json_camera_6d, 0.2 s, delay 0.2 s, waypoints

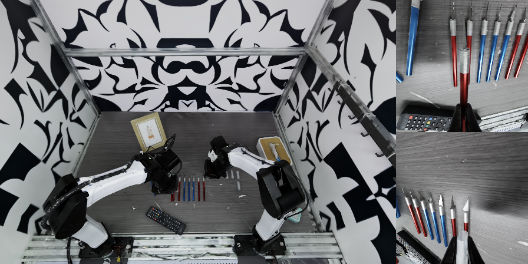R 44 209 898, -43 57 70, 90 28 33, 11. L -115 257 825, 22 61 77, 98 -15 -16, 7. Camera 885, 1 -63 -78
{"right": {"position": [0.044, 0.209, 0.898], "rotation": [0.009, -0.774, 0.633, 0.901, 0.281, 0.331], "gripper": 0.011}, "left": {"position": [-0.115, 0.257, 0.825], "rotation": [-0.015, -0.782, 0.623, 0.976, -0.148, -0.162], "gripper": 0.007}}

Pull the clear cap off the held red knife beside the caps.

{"right": {"position": [0.121, 0.224, 0.886], "rotation": [-0.010, -0.775, 0.632, 0.982, 0.112, 0.153], "gripper": 0.000}, "left": {"position": [-0.143, 0.264, 0.863], "rotation": [-0.014, -0.780, 0.626, 1.000, -0.004, 0.018], "gripper": 0.000}}
